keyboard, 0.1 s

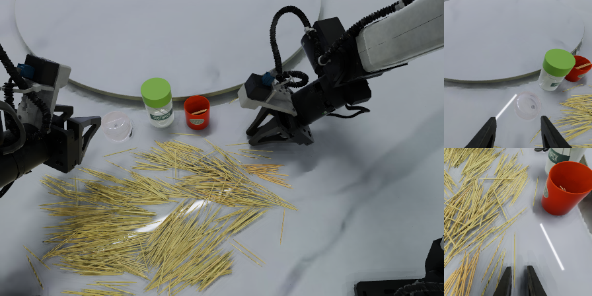R 68 518 352, -75 65 -13, -15 3 99, 17. L -208 441 330, 36 46 81, 91 0 -41, 47. Camera 531, 2 85 53, 100 -2 0

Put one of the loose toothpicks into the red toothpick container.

R> x1 L> a3 f1 s3 k2 q6 x6
